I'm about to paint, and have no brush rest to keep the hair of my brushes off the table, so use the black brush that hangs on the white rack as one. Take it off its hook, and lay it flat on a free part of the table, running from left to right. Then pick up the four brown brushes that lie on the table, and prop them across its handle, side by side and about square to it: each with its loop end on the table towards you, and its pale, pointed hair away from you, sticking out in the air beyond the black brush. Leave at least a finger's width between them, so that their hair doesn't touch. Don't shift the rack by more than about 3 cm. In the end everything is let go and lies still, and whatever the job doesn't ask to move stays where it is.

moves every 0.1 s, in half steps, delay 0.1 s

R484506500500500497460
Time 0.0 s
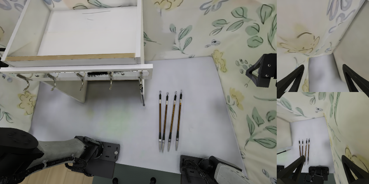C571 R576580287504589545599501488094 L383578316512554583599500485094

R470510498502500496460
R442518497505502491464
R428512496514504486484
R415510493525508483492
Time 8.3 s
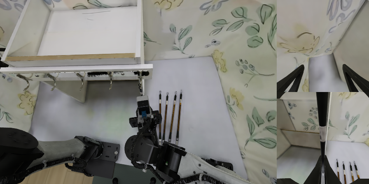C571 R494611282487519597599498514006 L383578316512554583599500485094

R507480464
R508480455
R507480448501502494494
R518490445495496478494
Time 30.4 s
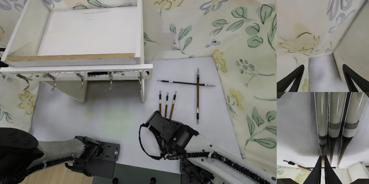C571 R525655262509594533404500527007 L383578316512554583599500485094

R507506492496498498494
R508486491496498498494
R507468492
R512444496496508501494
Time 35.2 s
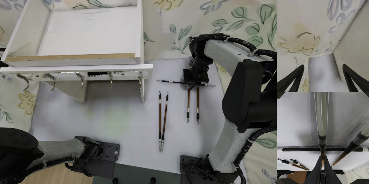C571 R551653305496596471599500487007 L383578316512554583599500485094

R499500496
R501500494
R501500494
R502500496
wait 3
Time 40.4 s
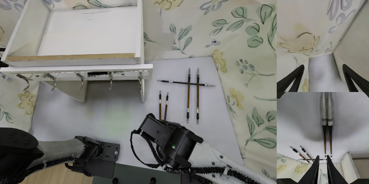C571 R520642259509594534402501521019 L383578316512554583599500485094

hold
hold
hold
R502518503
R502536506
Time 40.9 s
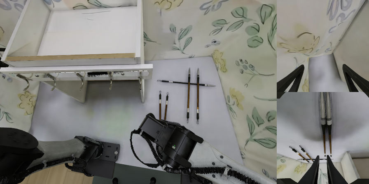C571 R520642260508594534402501521019 L383578316512554583599500485094

R505552509
R501560512
R498558514
R498554514
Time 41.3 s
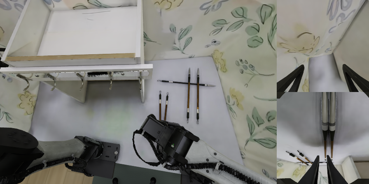C571 R521648260508594534402501520019 L383578316512554583599500485094

R496540514
R497534510
R498524507
R501518504
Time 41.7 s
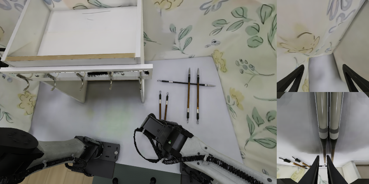C571 R520654262507593535402499520019 L383578316512554583599500485094

R504514502
R507514499
R508514497495500497500
R508514497495500497500
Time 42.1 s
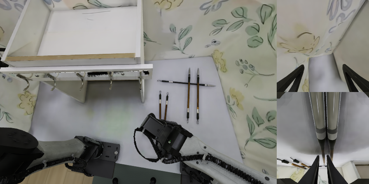C571 R520654262506593536402499520019 L383578316512554583599500485094

R508512497495500497500
R505508496
R502506496
R502506496
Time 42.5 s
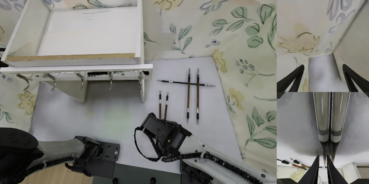C571 R521655262508593535402501520019 L383578316512554583599500485094

R502506496497498500480
R505506496497496500480
R505506493496498498493
R505504493496498498494
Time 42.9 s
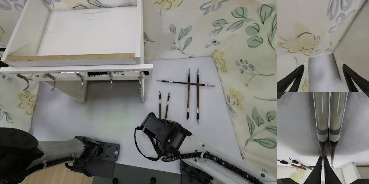C571 R520655263507593536402500519006 L383578316512554583599500485094

R505486493496498498494
R505466493
R510442497496508501494
R513418500495518504494
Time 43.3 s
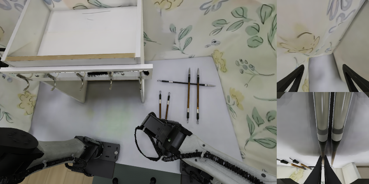C571 R522654262509594534402502519006 L383578316512554583599500485094

R516412513497540512494
R522420515495558517494
R539438517491580517494
R543446519491594520494
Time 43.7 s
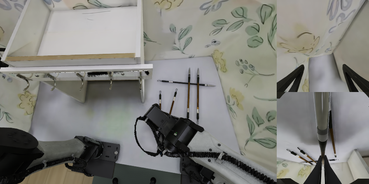C571 R524644266510594532407497537006 L383578316512554583599500485094

R541452523492602522494
R540460525489606521494
R535470526488608520494
R534474527488610517494
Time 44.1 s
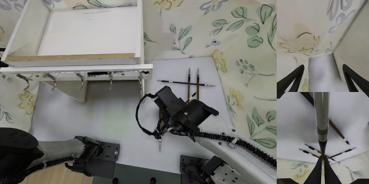C571 R532639273515597521443491581006 L383578316512554583599500485094

R525476529488610514494
R522476531490610513494
R518478532490612510494
R516478533489614509494
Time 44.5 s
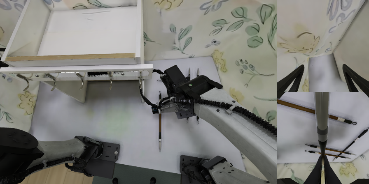C571 R536637280518598508493493600006 L383578316512554583599500485094

R512480534488614504494
R509482534487614503494
R506484531486614501494
R507486528484616500494
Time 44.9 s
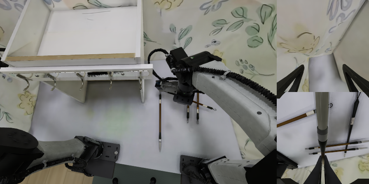C571 R538637290516599495546497589006 L383578316512554583599500485094

R504490528483616498494
R503492526482618496494
R499498524480616498494
R497500522479616496494
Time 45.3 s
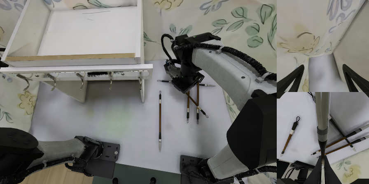C571 R540639299510598482586501552006 L383578316512554583599500485094

R495508517479606496494
R493512513479598496494
R490522503482582496494
R490528500483568498494
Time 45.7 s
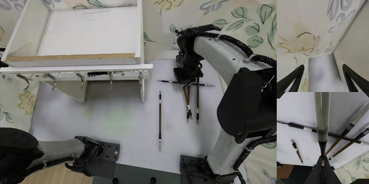C571 R541644305501596473600501507006 L383578316512554583599500485094

R489532496488546497494
R489534499492530499494
R488532501497516500494
R490532500498510501494
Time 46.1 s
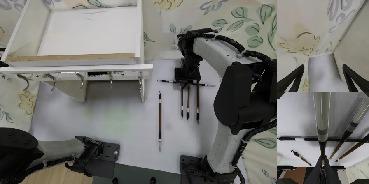C571 R541649304497595469600500491006 L383578316512554583599500485094

R492528499497508500494
R493524501498508501494
R493514501498506501494
R493508498497506500494
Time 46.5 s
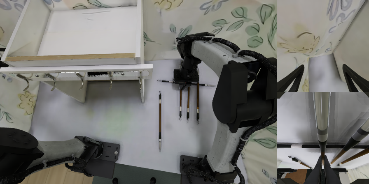C571 R540653304497595469599500490006 L383578316512554583599500485094

R493504498497506500494
R493504498497506500494
R493504498497506500494
R493504498497506500494
R493502498
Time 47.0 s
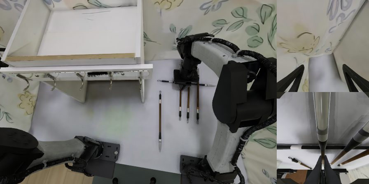C571 R540653304497595469599500489006 L383578316512554583599500485094

R493502498
R494502499
R496500501
hold
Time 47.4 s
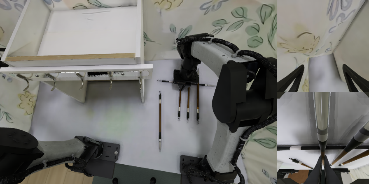C571 R540653304496595469599499486006 L383578316512554583599500485094

hold
R498500501498498501514
R500500500498498501514
R500482500498498501512
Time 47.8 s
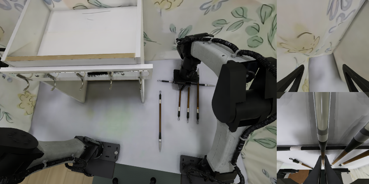C571 R540654304496595468599500486013 L383578316512554583599500485094

R501458502
R500438497503490500500
R503422485500482500500
R504422469503464500500
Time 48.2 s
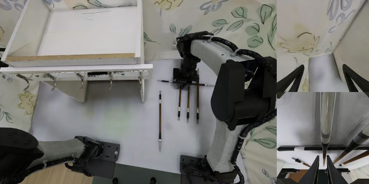C571 R540652305495595468599501487019 L383578316512554583599500485094

R503420459506446501500
R502426448510420500514
R505438435510402500514
R508456430510392497508
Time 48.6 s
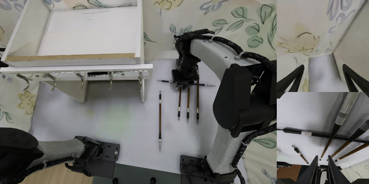C571 R537646299500595468599505515033 L383578316512554583599500485094

R511470440513386497500
R511480453518384501500
R509486463521384501500
R502488468522384503500
